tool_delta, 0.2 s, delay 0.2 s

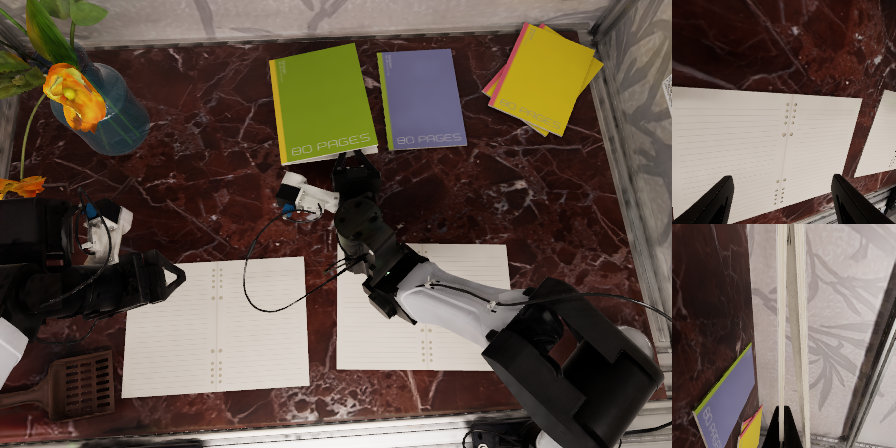R 31 625 300, -11 16 98, -3 -99 16, 2. L -244 643 96, 37 91 20, 89 -41 20, 71. Camera 758, 2 96 28, 100 -2 0

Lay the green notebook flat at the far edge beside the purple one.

R508469563509494501498 L474413521516477530501
